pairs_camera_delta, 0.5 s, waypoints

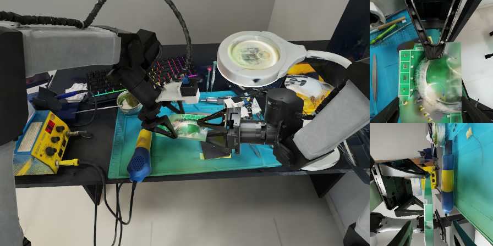R 46 17 590, -96 -4 27, 17 70 70, 51. L -20 0 602, 60 64 48, -23 71 -66, 76. Camera 551, 0 -67 -74

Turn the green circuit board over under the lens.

R: position x=-4 y=-7 z=+2 rotation rx=+0.1 ry=-0.4 rz=+0.6 grip=+1 | L: position x=+2 y=+0 z=-2 rotation rx=-0.4 ry=+0.8 rz=-0.5 grip=-7
